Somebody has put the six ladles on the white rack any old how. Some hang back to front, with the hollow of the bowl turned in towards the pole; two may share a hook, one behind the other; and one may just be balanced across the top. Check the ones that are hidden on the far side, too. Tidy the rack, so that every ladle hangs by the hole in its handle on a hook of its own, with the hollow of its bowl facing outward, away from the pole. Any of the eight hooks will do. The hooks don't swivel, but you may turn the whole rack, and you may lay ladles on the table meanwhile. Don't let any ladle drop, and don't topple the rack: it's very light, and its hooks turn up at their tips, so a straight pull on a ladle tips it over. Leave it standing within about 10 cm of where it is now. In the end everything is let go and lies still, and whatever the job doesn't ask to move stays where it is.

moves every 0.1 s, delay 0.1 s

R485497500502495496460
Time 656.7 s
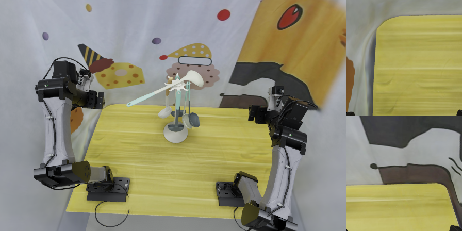C558 R595652361506554584600498494092 L417654365502588547600501495092

R470494500504490492460
R466492499505489491471
R467487497508490489491
R469483497510491488495
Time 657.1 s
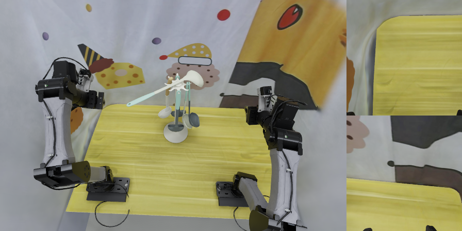C558 R584652361497553584600494507047 L417654365502588547600501495092

R473484499511492488500
R473481499512492488500
R473480500514492488500
R475479500513493489500
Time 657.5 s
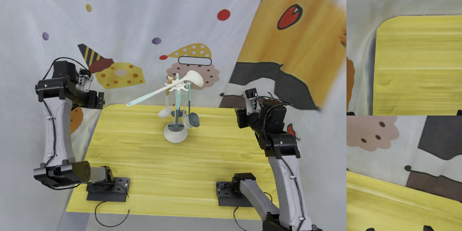C558 R571651359490550586596483521045 L417654365502588547600501495092

R474479500514493489500
R473477500515493489500
R475478501515494490500
R474479501515494490500
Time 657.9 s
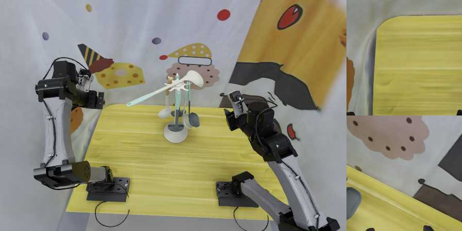C558 R559648357481545587589471534045 L417654365502588547600501495092

R472479501515494490500
R473480501514494491500
R471479500515494491500
R469481501515495490500
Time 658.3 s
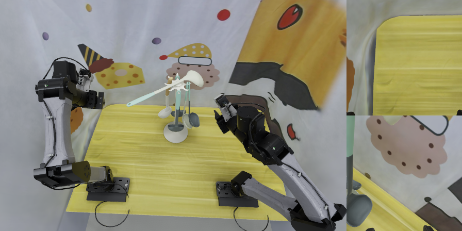C558 R548645355474539588580458542045 L417654365502588547600501495092

R470482501514495491500
R469482500515495490500
R468481499516496490500
R471481498515496491500
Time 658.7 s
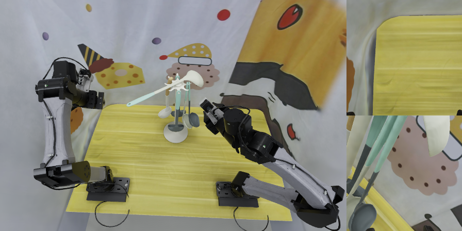C558 R534644353468534588567442547045 L417654365502588547600501495092

R469481496515496491500
R469479496516496491500
R473479496515497492500
R471478495515496492500
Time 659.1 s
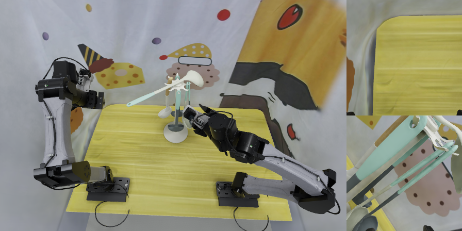C558 R522644350463531588552429547045 L417654365502588547600501495092

R469474494517496491500
R473474495515497494500
R471471494516496493500
R470467493517496493500
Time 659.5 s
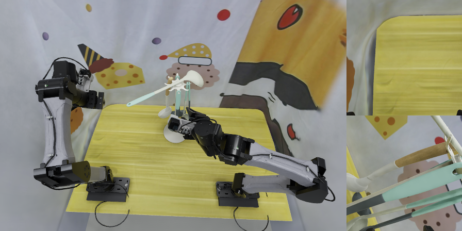C558 R512645348460528587536417543045 L417654365502588547600501495092

R475467494515497496500
R472469493515497495500
R470470493517496493500
R475470494514497496500
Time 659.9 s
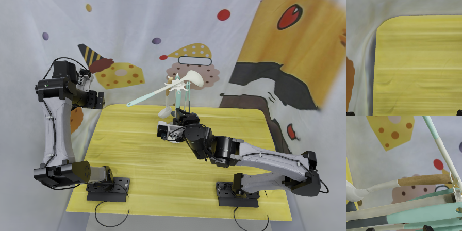C558 R502643345456523587521409535045 L417654365502588547600501495092

R472471493515497494500
R470469492516497492500
R463469488519495490500
R462472487519494489500
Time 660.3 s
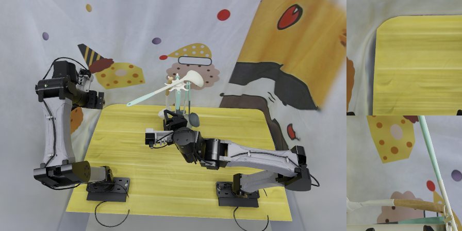C558 R491641341452519586505403524045 L417654365502588547600501495092

R475475492515497493500
R478473493514498495500
R480472494513499497500
R479474493512498497500
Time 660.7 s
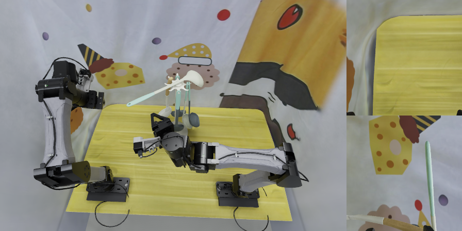C558 R483640338449516585491401513045 L417654365502588547600501495092

R482477494510499498500
R486479498509500500500
R488478502507500502500
R489479504506501503500
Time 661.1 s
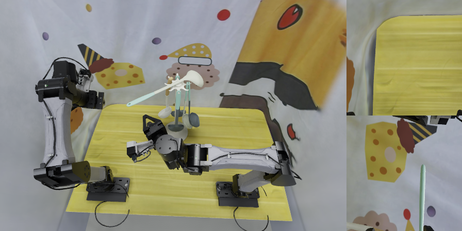C558 R477639337447513584482402504045 L417654365502588547600501495092

R489479504505500504500
R489480504504500504500
R489481504504500504500
R489481504503500504500
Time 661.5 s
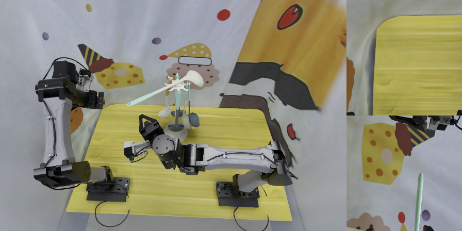C558 R475639337447512584479402500045 L417654365502588547600501495092

R491482504502500505500
R494482504502500506500
R496482503501500506500
R497483503501500506500
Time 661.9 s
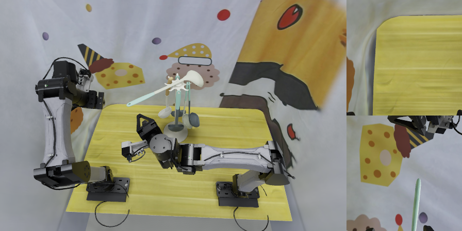C558 R473638337447511584477403499045 L417654365502588547600501495092

R497483503501500506500
R497484503501500506500
R497484503501500506500
R497484503501500506500
R490480515501503507504
R484477526501505508500
R486479525501505507500
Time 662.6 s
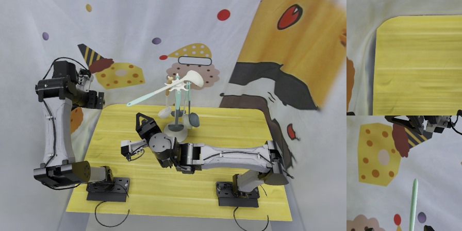C558 R472637339448510585479402498047 L417654365502588547600501495092

R487484523501505506500
R488486519501504505500
R487485519501503506500
R490488519501503505500
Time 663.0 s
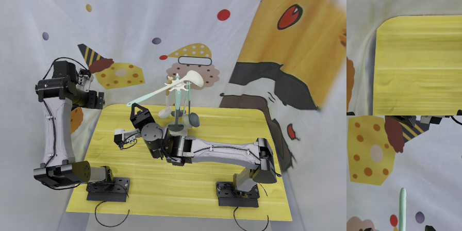C558 R467634348453508588482402499048 L417654365502588547600501495092

R492490516501503504500
R491491512501502504500
R493491508501501504500
R494492507501501504500
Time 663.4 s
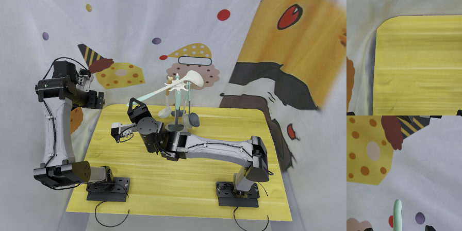C558 R466634352456507589482402499048 L417654365502588547600501495092

R495491509501501504500
R494491510501502504500
R493491511501502504500
R494492509501501503500
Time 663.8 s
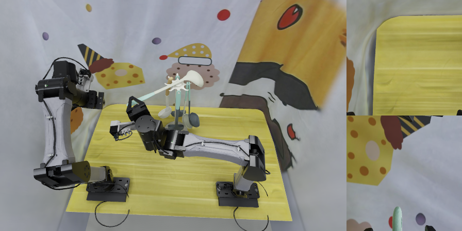C558 R465634354457507590483402500048 L417654365502588547600501495092

R495492506501501503500
R497492504501500503500
R497491503501500504500
R498492503500500503500
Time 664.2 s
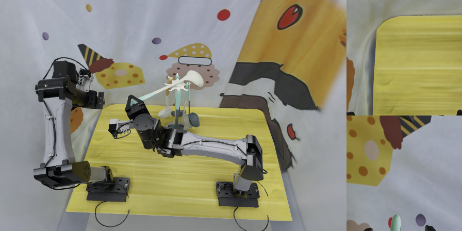C558 R464634355458507590483402500048 L417654365502588547600501495092

R498492503500500503500
R498492503500500503500
R497494503
R497495503
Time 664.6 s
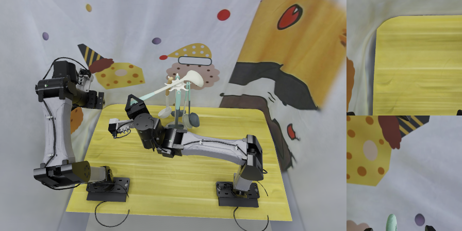C558 R464633355458506590483401499048 L417654365502588547600501495092

R498496502
R498498501
R498499501
R498499501
R498502501500500501490
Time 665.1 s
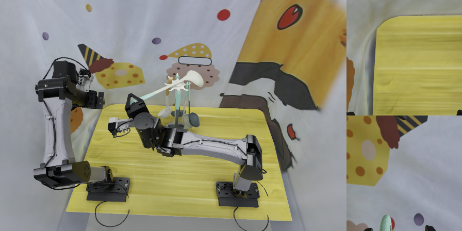C558 R464632355458506591484401499048 L417654365502588547600501495092

R498505501500500500490
R498505501500500500460
R498505501500500500462
R498505501500500500481
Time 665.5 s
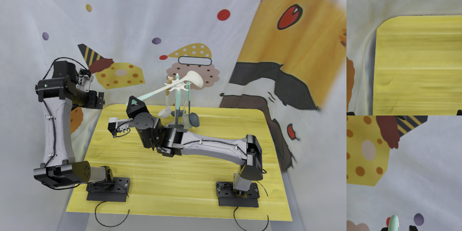C558 R464632355458506591484401499014 L417654365502588547600501495092

R498505501500500500493
R498505501500500500493
R499504501500500500493
R499498501500500501493
